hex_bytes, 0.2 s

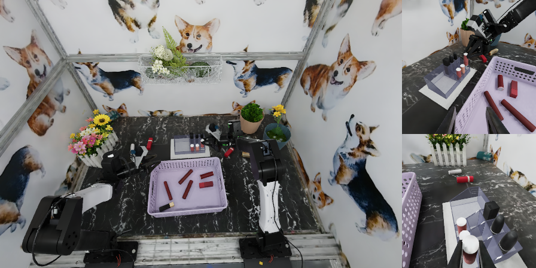R 17 794 609, -93 31 17, 18 -1 98, 18. L -200 722 453, 82 19 54, 56 -2 -83, 35. Camera 889, 0 77 64, 100 0 0

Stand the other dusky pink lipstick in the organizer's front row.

7C780180A800800800F508008008008008008009F6
